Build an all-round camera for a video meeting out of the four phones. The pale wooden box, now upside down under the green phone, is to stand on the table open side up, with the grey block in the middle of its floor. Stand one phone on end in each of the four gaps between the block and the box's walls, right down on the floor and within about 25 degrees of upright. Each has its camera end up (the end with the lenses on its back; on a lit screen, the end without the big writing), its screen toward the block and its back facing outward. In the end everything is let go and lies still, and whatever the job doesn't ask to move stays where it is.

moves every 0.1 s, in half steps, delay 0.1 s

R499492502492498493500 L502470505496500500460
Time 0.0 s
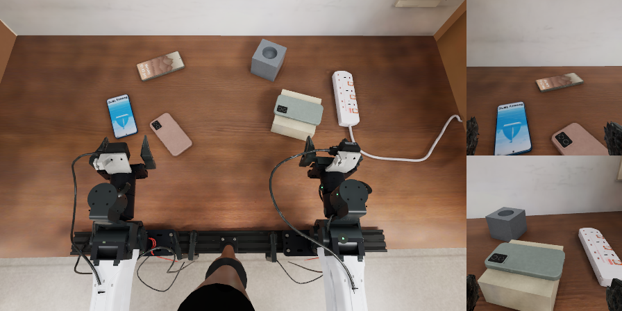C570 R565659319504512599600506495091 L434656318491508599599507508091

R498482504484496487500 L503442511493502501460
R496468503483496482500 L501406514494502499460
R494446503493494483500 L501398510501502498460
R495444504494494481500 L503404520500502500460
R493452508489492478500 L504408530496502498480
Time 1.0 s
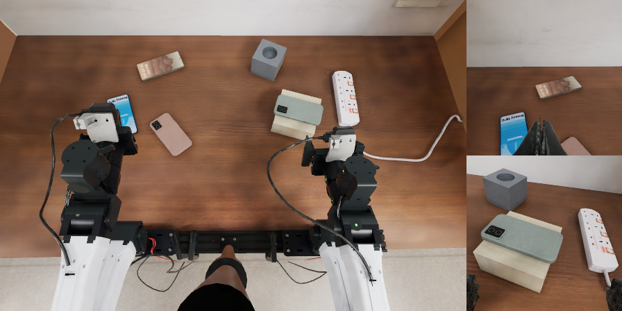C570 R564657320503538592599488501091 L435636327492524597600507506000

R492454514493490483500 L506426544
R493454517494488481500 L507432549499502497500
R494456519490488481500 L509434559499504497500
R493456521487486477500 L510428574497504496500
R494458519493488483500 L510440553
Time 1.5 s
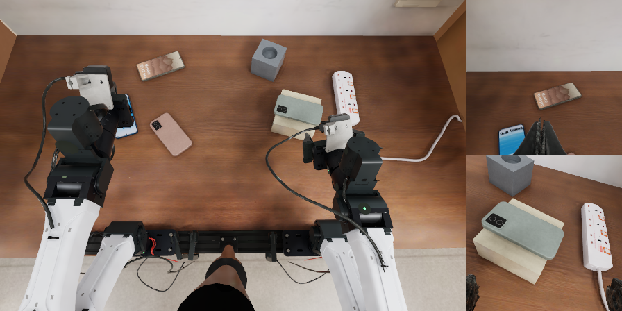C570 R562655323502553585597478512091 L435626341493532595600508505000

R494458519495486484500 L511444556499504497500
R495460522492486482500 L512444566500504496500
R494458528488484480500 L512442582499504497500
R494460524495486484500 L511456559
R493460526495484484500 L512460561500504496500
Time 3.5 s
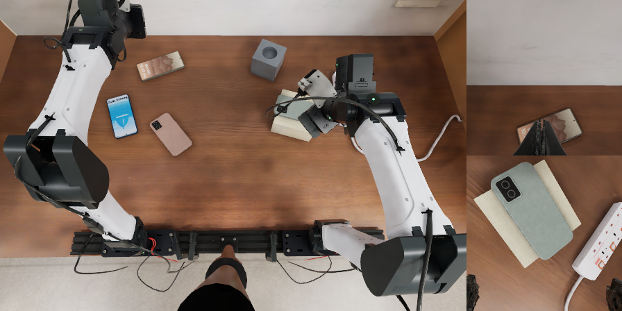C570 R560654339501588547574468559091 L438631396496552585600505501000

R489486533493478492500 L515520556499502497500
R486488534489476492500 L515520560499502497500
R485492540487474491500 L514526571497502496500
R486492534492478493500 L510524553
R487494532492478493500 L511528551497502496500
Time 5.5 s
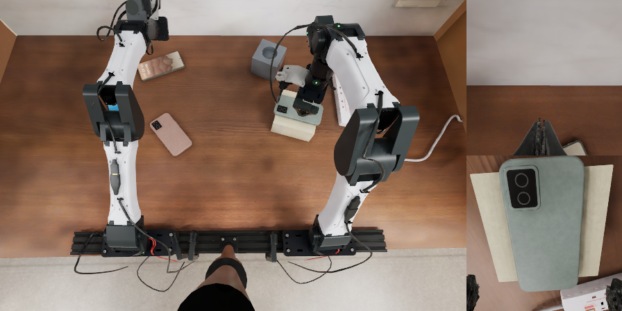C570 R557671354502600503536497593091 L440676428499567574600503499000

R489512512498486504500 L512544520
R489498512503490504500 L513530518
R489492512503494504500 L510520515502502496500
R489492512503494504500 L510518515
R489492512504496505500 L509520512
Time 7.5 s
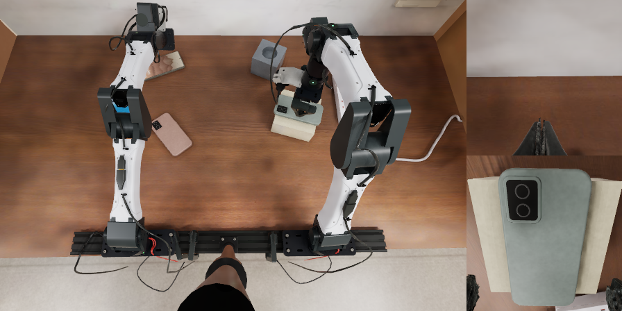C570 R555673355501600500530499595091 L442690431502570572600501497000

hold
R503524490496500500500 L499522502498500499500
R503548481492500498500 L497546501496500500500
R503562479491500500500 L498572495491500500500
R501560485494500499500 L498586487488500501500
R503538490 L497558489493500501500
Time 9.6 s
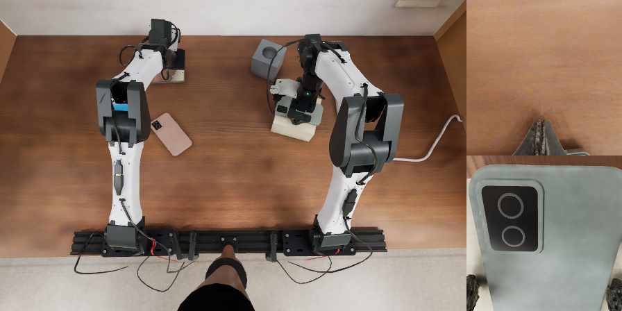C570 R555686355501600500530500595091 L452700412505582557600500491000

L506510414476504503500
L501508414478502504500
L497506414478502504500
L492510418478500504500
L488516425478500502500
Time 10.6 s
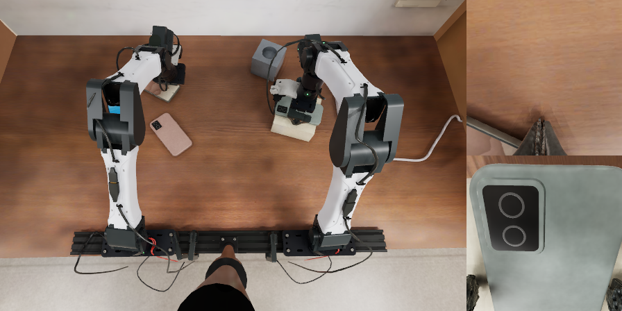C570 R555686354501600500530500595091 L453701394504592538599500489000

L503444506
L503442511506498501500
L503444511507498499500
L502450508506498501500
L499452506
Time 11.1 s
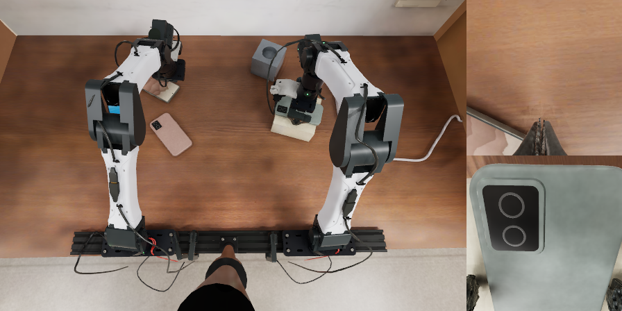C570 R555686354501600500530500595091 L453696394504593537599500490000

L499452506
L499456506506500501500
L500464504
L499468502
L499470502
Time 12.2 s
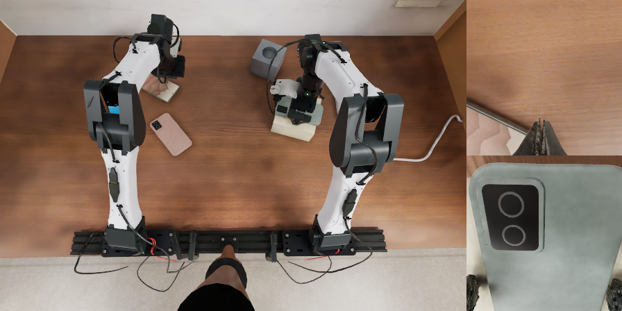C570 R555686354501600500530500595091 L453692394504593537599499490000

L499488502
hold
hold
hold
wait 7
R501500503500500500460
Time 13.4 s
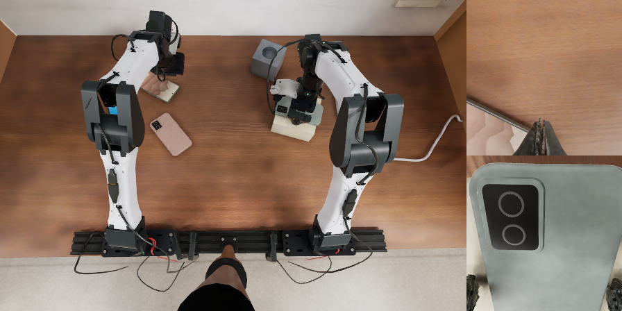C570 R555686354501600500530500595091 L453690395504592539599499490000

R501500503500500500460
R498450512508500502460
R498402524517500502460
R507376520521502503460
R516368516523506503490
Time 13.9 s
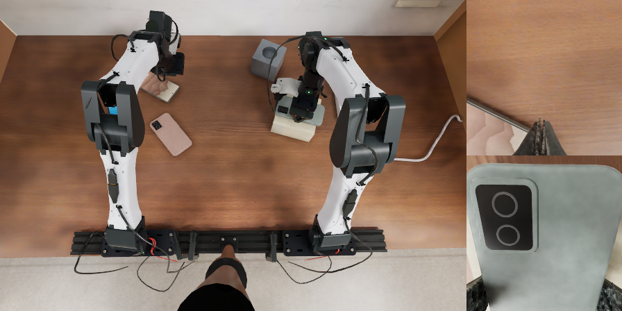C570 R555680354501600499530501595074 L453690395504592539599500490000

R532404483514510503490
R548442467508514502490
R557468449502518501490
R543484450497514501490
R543494450499514502490
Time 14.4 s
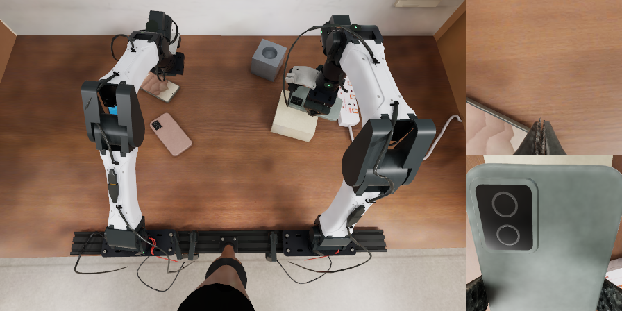C570 R562665348501600506537494593074 L453690395504592539599500490000

R547502446501518503490
R558504436502522501490
R540500460504516502490
R534508459504516502490
R535522453502518501490
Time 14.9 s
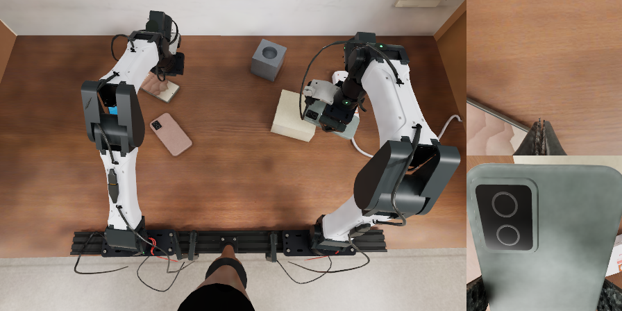C570 R572665336502600505547495588074 L453690395504592539599500490000

R542532436499522502490
R531520455499518502490
R525524454499516502490
R524536452499516502490
R528544436498520504490
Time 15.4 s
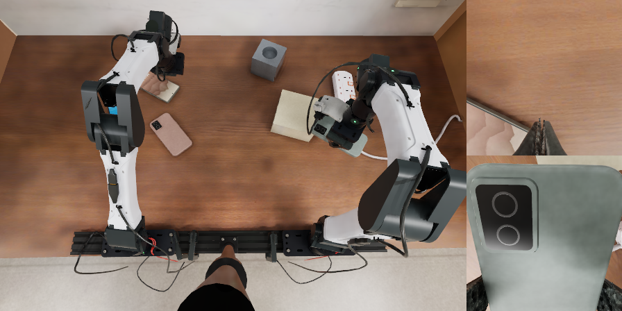C570 R578671324502600503557496582074 L453690395504592539599500490000

R520532454499514502490
R515534456499514502490
R512542452499512502490
R514552437496516503490
R511538454496512503490
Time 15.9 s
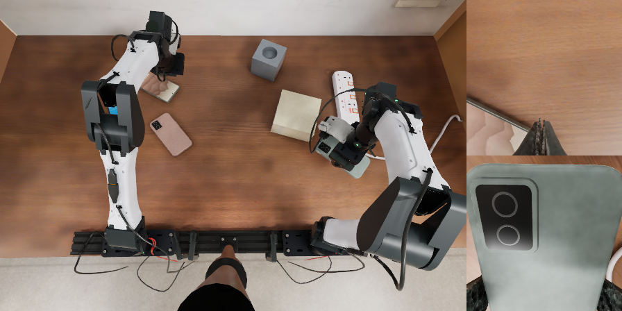C570 R582679313502600502564497577074 L453690395504592539599500490000

R508540456499510502490
R508546456502508501490
R505552446500508500490
R504542454
R503540474497502501490
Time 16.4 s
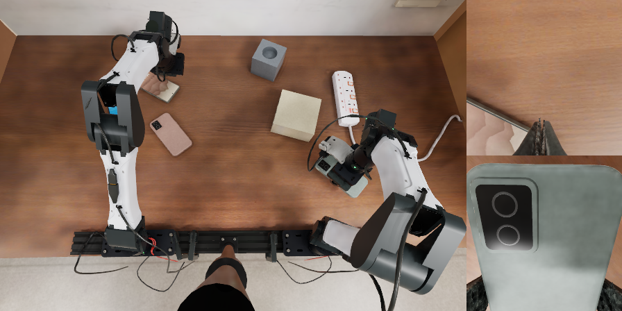C570 R583689301502600502570497571074 L453690395504592539599500490000

R502540488495500502490
R500540491494498503490
R499540488491498504490
R499530488491500504490
R500526491492500502490
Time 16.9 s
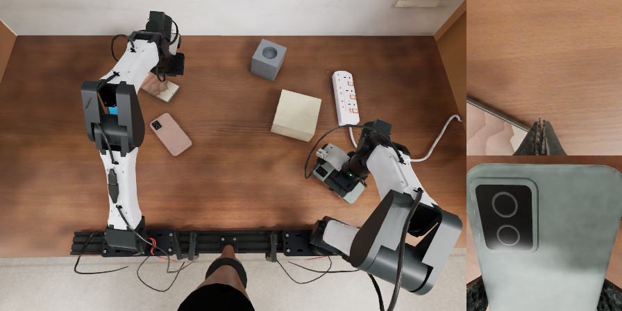C570 R582694300502600502570497571074 L453690395504592539599500490000

R501524494
R502528492495500502490
R500530491494500503490
R500530491494500503490
R500526491492500502490
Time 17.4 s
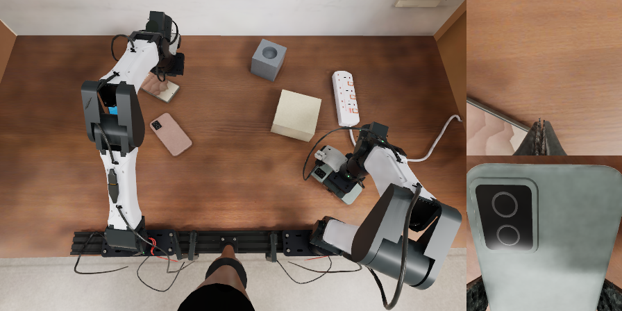C570 R582698300502600502570497571074 L453690395504592539599500490000

R500518491494500503490
R500514491495500502490
R501512494
R501512494
R503510495
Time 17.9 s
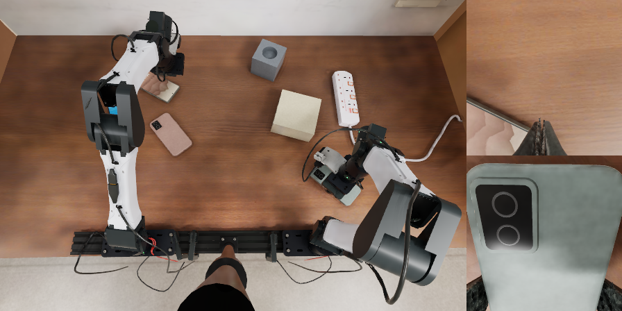C570 R582699300502600501570498571074 L453690395504592539599500490000

R501508494
R503506495
R502504496
hold
hold
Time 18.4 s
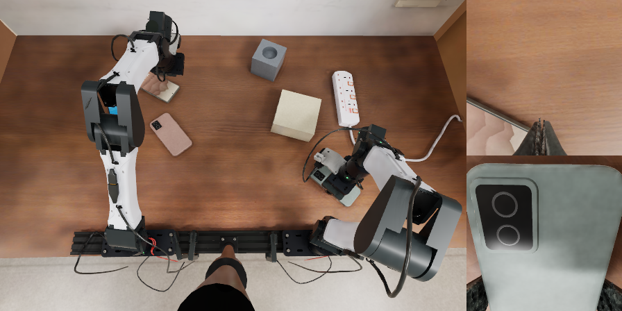C570 R583700299501600499570500571074 L453690395504592539599500490000

hold
hold
R500500500500500500518
R500500500500500500518
R500500500500500500516
hold
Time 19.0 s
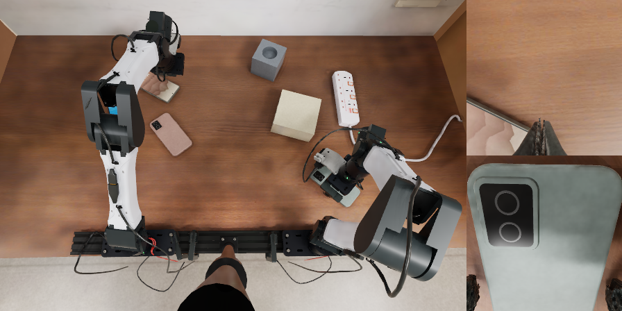C570 R583700299501600499570500571090 L453690395504592539599500490000

hold
hold
R502478508503500499500 L526508487496504491500
R507456517508500498500 L552518471491510484500
R513436530515500494500 L576522461489512478500
R517434541518500492500 L574508469494512478500
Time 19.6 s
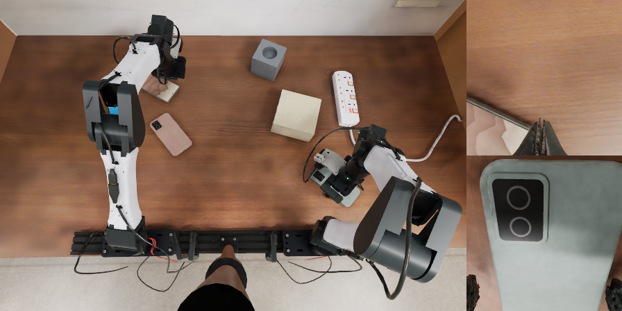C570 R582698298501600498570501571090 L456693392507594535599497488000

R512438532515500494500 L581492473496512473500
R507444520508500498500 L584476475499512468500
R506440519510500499500 L592468473498512465500
R506450522511500497500 L574464481500510470500
R504464539516504504500 L577466480499510468500
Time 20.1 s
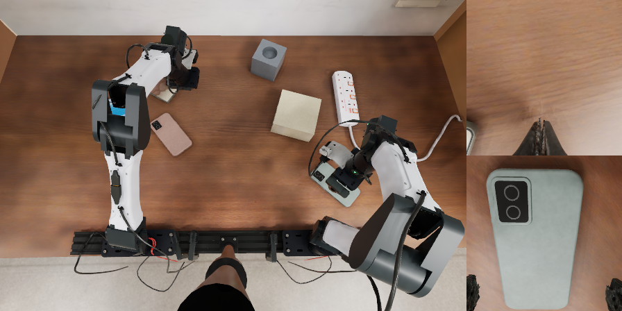C570 R584689301502600502570497571090 L470697384522594527597483480000

R499476552520506513500 L581468476498510467500
R494480561524508520500 L590468469497512464500
R490484569526508523500 L599466465495514463500
R489482576531508523500 L601464461492516459500
R489480576531508523500 L594464465493514462500
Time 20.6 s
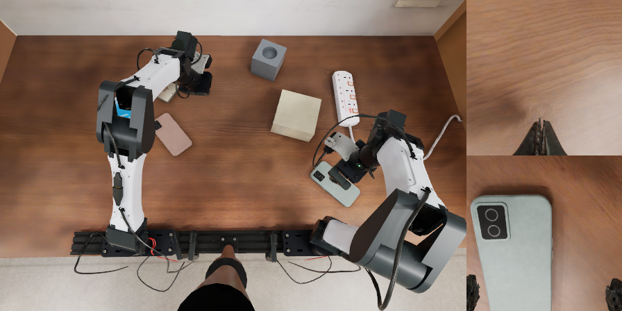C570 R584687308496599511573495569090 L484697378539590521591467474000

R488478573531508526460 L590474460489514462500
R488478573531508526460 L589484457486516463500
R487478570530506528460 L586490455483516464500
R486478572532506529460 L588492452482516463500
R489478574534506530461 L589494446479516463500
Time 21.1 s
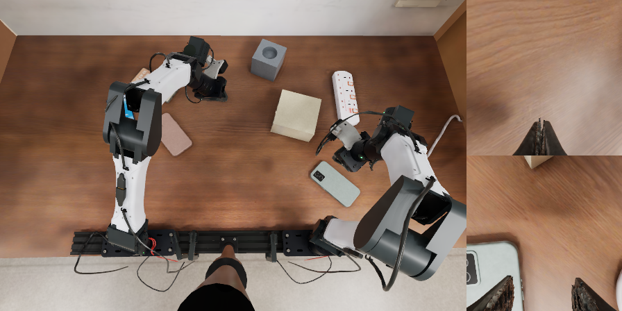C570 R584687319485595529576492564030 L499695371557582510580449468000

R487476566530506528480 L580498448478516465500
R482484554526506532500 L580498445478516465500
R479492548525504534500 L581500444476516464500
R477498538520504534500 L573502444476516469500
R477496538525504538500 L574496460486514472500
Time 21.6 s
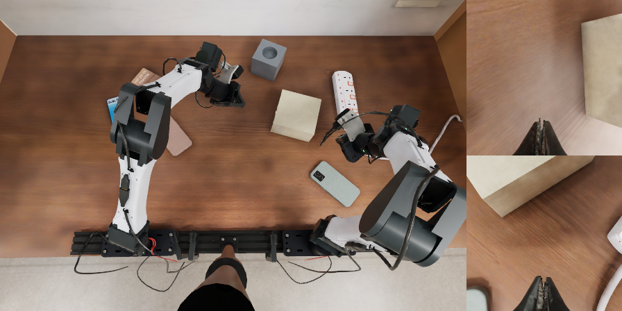C570 R584687330475585546580491560000 L514692363572570498565433465000

R479494539526504539500 L571492479495510475500
R479494527520504534500 L552496487496506482500
R478492524523502537500 L528506486491504488500
R481490526528502540500 L514512487488502493500
R484492521531504544500 L507514490489502494500
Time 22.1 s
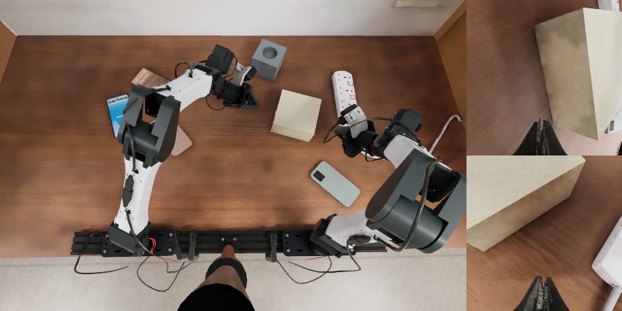C570 R585687339464569563583492555000 L524689360579562495555426461000

R480490512531502548500 L507516492491502495500
R478488504532502549500 L507516492491502495500
R479486497531502551500 L507516492491502495500
R472494494519500544500 L506514494493500496500
R467502494508498536500 L504506497
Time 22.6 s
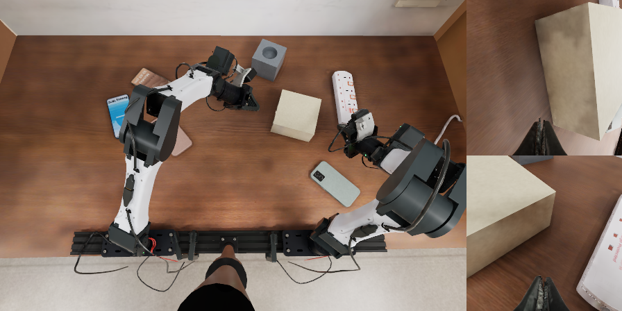C570 R587687342458546578586494550000 L524691360579561493554425463000

R468506496502496526500
R471508498500496521500
R472512501499496518500
R474512502499496515500
R473510499497496514500
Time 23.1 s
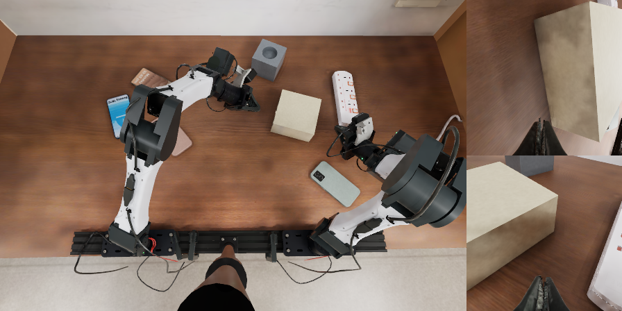C570 R585689342456539581588499548000 L525691359580559493553424464000

R476504498498496512500
R479500497499496511500
R480500498499494511500
R480500498497494510500
R480500498498494508500
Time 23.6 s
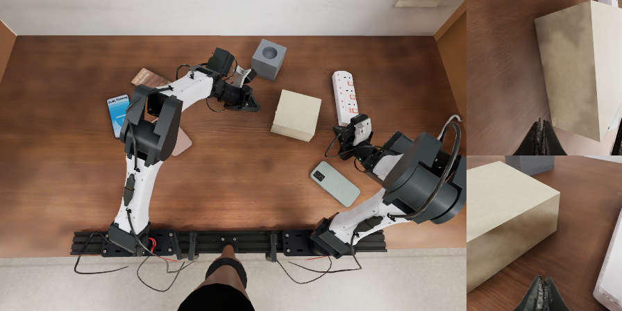C570 R584690342455538581588502548000 L525691359580559492553424464000

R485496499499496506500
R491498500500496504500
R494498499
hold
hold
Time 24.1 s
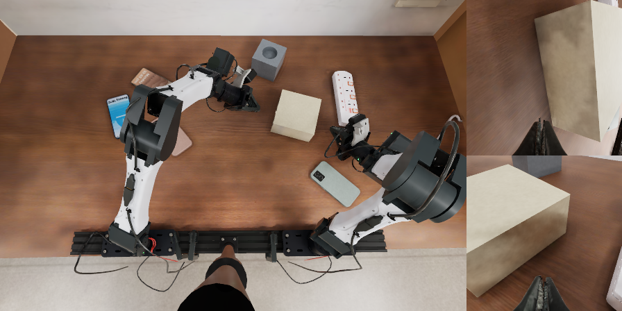C570 R582690342452537579586505550000 L525691359580559492553424464000

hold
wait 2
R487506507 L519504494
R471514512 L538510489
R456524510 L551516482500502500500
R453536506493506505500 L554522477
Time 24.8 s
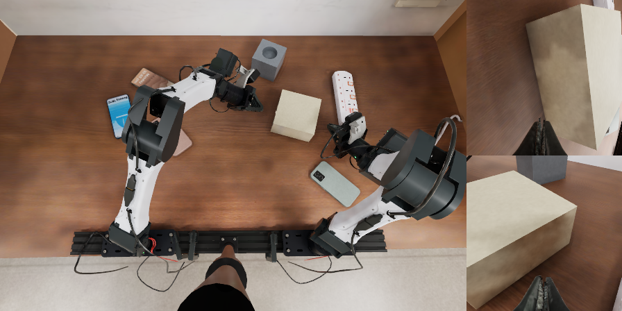C570 R578689344450535580585500553000 L529691359581559493552424461000

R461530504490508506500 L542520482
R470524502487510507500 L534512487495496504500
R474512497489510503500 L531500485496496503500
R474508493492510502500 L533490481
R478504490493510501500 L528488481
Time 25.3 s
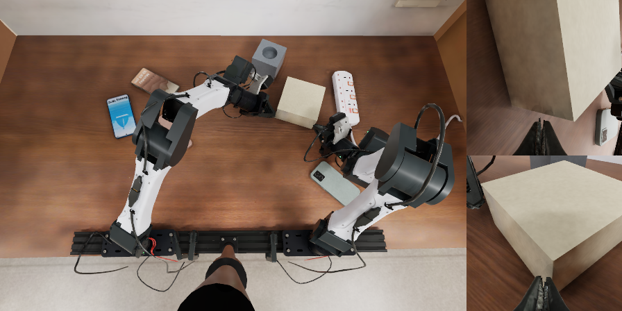C570 R569692344449535578584503554000 L538692354581558492551424461000

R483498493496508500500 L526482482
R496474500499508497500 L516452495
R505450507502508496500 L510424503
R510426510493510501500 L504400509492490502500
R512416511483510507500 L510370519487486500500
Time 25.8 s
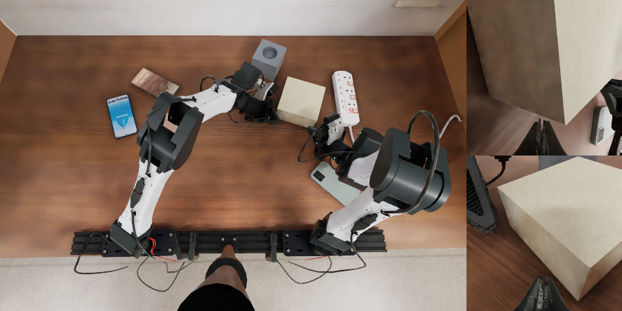C570 R564691342448539576585511552000 L541694349578562487555423468000

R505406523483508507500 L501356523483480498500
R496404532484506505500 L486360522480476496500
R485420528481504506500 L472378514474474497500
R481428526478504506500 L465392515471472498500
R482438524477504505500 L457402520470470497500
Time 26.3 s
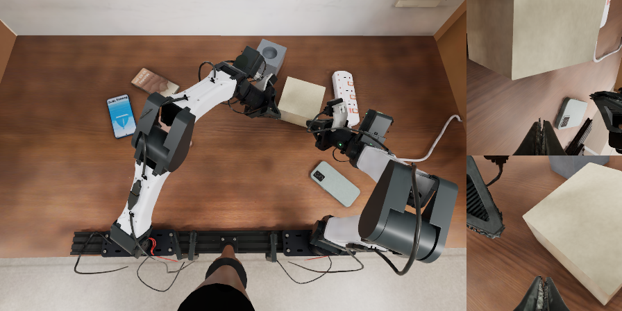C570 R559678342443551565582532547000 L539681347575564483563423490000

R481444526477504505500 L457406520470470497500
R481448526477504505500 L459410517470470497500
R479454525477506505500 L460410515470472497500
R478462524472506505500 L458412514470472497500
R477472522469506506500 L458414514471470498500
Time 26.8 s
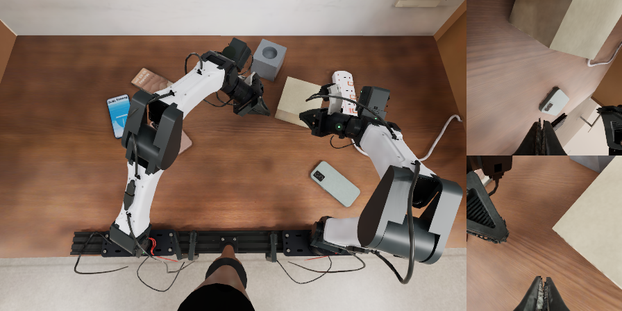C570 R551670343437560549577551538000 L529676347574564479567431526000

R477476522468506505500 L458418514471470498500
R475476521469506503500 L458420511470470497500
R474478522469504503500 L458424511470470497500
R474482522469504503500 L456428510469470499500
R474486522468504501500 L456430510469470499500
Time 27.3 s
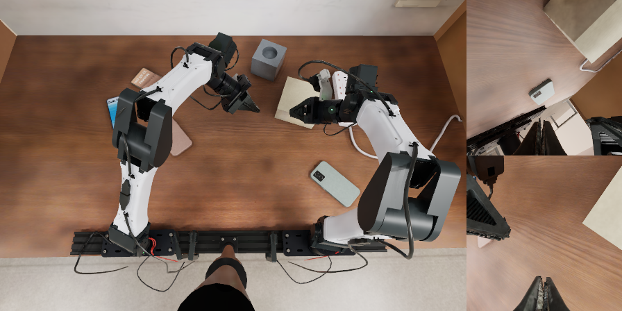C570 R543667344432567530573564522000 L520672347575562476563445554000

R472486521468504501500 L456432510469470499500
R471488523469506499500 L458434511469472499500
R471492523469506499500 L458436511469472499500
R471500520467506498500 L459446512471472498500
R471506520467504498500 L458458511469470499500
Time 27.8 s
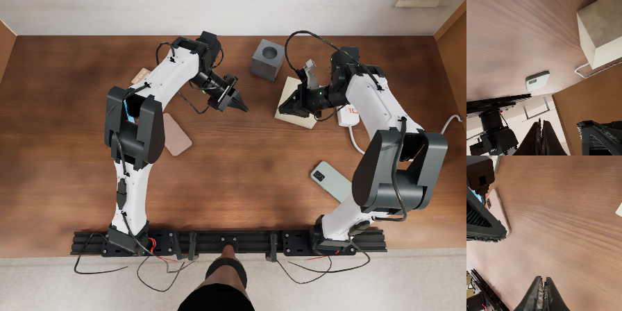C570 R536666345430570513572570506000 L513670346575560473556464575000

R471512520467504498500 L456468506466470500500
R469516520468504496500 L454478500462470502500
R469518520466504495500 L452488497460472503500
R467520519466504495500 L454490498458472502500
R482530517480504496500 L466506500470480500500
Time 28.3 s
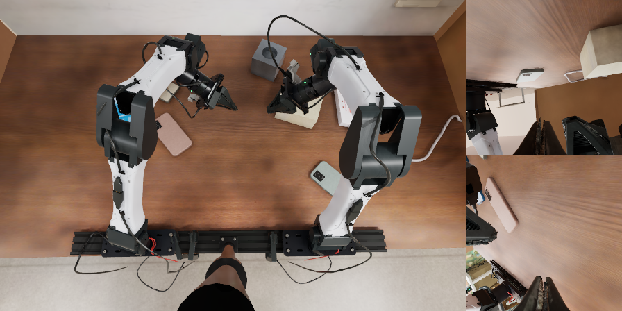C570 R527669347430571491571568484000 L504670347578556473541487590000

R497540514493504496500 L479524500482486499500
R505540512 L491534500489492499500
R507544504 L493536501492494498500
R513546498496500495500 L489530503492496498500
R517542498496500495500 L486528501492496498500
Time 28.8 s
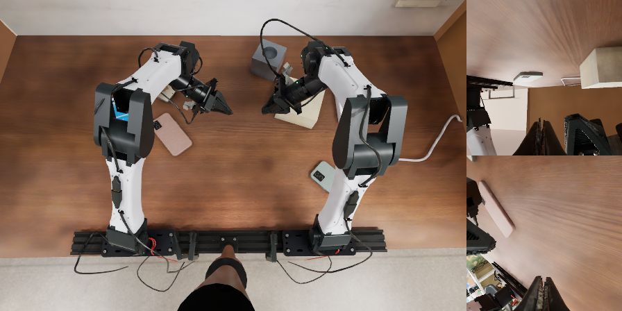C570 R526675348430571490571568481000 L502676346579555472537493593000

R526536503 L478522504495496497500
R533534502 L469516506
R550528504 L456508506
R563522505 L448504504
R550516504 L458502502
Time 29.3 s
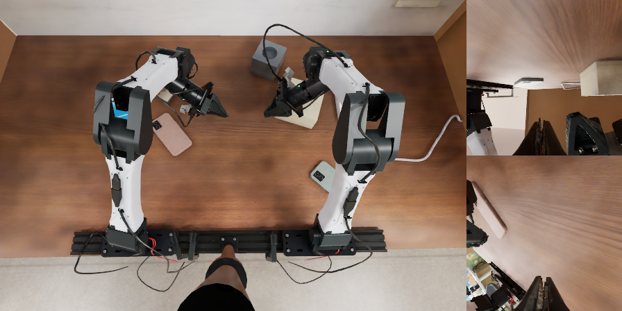C570 R530680348430570488571567479000 L496680347579554473536495593000

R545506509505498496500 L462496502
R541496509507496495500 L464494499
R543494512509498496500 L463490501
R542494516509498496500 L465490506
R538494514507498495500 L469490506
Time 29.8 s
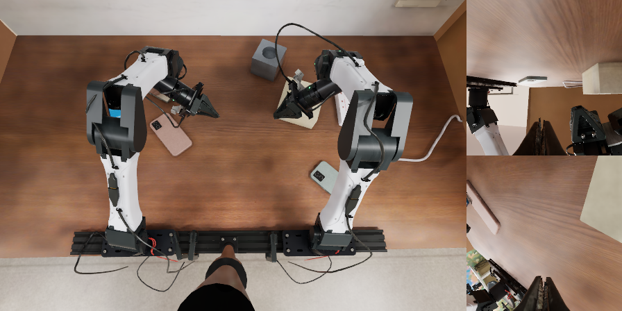C570 R536679347430570488571567478000 L491679346580553472536496593000

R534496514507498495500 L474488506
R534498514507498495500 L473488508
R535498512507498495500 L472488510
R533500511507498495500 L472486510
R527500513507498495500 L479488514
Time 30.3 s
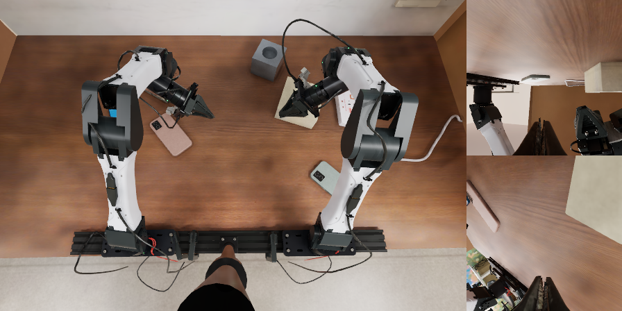C570 R540678348430570488571567478000 L487679345580552471536497593000

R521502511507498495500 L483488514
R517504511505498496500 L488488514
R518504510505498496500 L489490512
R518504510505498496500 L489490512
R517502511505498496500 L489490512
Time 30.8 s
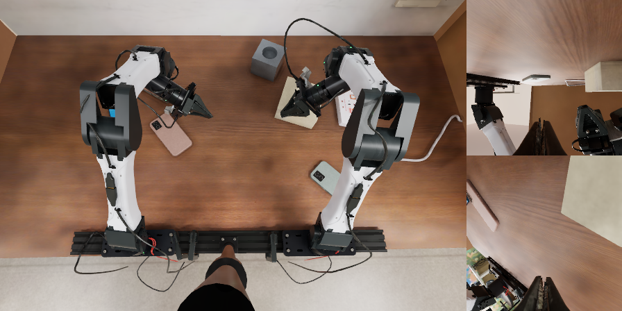C570 R541678348430570488571567479000 L486678345580552471536496593000

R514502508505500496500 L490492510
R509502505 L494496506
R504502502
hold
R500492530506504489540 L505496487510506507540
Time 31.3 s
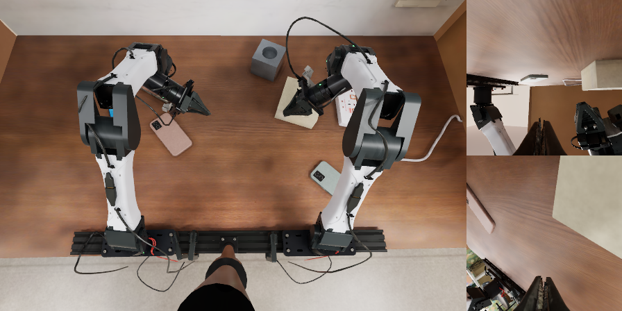C570 R543678349431572489573566480000 L485677346580553473536494593000

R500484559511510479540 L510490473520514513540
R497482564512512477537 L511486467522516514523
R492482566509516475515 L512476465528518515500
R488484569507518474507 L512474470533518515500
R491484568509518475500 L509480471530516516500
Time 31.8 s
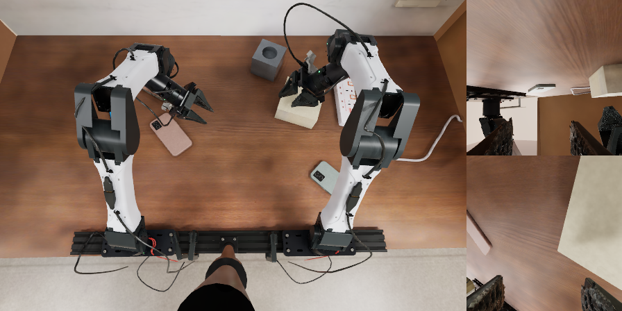C570 R544674362442581502580558484054 L485677343573563474543487589040

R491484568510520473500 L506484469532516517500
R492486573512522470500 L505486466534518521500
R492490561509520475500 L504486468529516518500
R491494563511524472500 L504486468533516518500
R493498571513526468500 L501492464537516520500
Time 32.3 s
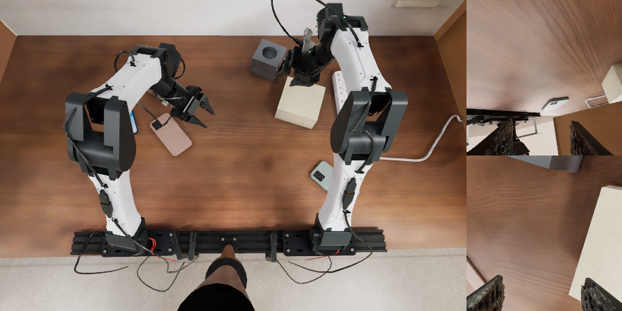C570 R542670375455588515586547482054 L486676340565573480552477582040

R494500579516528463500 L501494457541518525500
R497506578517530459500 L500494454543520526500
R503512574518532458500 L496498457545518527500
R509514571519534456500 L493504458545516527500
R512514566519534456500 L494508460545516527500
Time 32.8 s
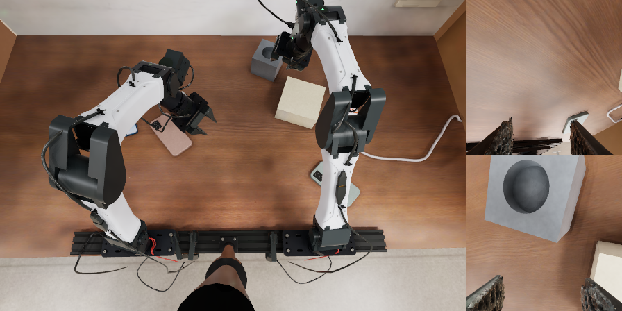C570 R540670392482593533593528474054 L487676333552586497566463565040

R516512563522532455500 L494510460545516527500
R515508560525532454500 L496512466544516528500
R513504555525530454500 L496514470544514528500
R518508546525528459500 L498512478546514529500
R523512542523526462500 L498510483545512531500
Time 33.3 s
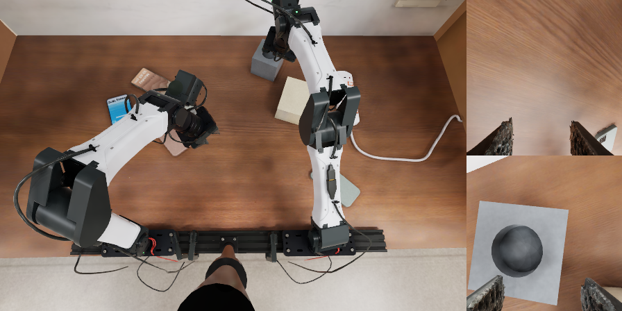C570 R541673403509588546593509465054 L488678328541590515577457547040

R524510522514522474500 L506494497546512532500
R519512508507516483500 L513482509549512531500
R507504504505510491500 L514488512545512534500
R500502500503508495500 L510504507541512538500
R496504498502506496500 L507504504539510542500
